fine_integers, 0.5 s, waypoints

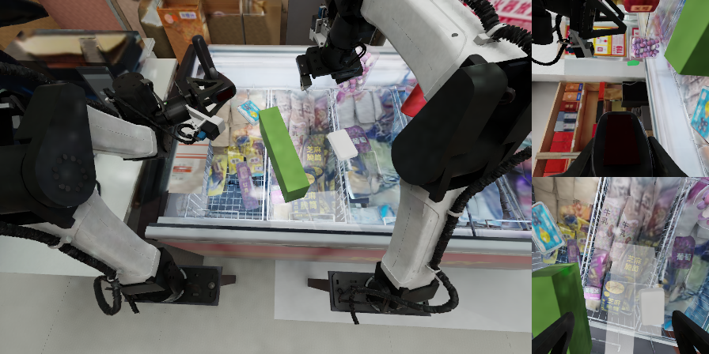R 464 -102 165, 27 8 -96, 27 -96 0, 90. L 428 144 164, 57 -82 -4, -6 1 -100, 43. Camera 23 10 545, 42 3 -90, 4 -100 -2
46392,-10194,16525,-30422,-4183,-4431,8985,42755,14433,16429,-6519,19184,-18710,4350

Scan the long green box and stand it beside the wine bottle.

41244,1719,11616,-30893,-5245,-2270,9088,42824,14444,16537,-6473,19151,-18694,1963
